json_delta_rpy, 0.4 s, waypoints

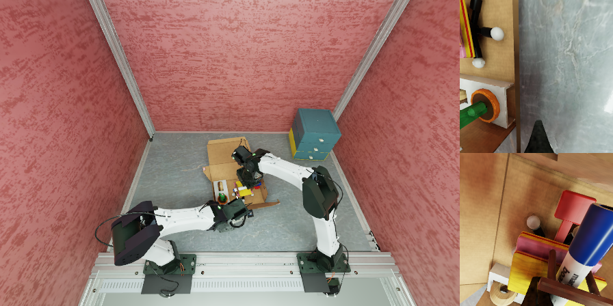R 328 -2 76, 13 12 -98, -86 -48 -17, 0. L 176 81 53, 41 -11 -90, -90 -18 -39, 0. Camera -130 85 869, 64 -2 -77, -1 -100 2

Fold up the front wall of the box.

{"right": {"position": {"x": -10.1, "y": -9.9, "z": -27.9}, "rotation": {"roll": -3.0, "pitch": 3.5, "yaw": -0.1}}, "left": {"position": {"x": 22.0, "y": -0.2, "z": 22.0}, "rotation": {"roll": -3.0, "pitch": 9.8, "yaw": -2.3}}}
